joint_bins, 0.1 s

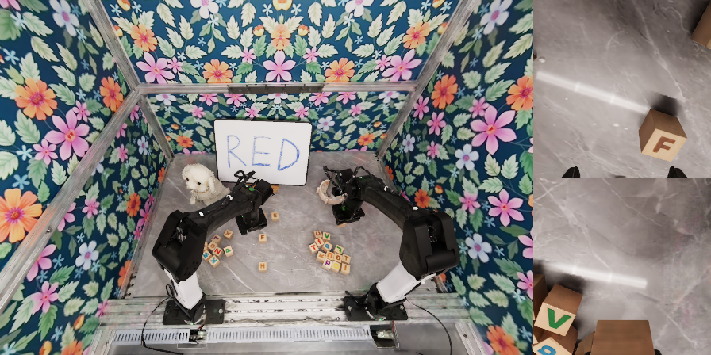R joints 12 96 70 -63 -1 1, 287 -241 92, -1 0 -100, 20 -98 0, 29. L joints -36 101 75 -63 0 -57, 261 114 87, -1 0 -100, 35 -94 -1, 51. Camera -100 61 875, 62 -1 -79, -2 -100 0

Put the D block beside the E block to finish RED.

136 134 135 127 128 138 0 132 126 126 128 129 123 141
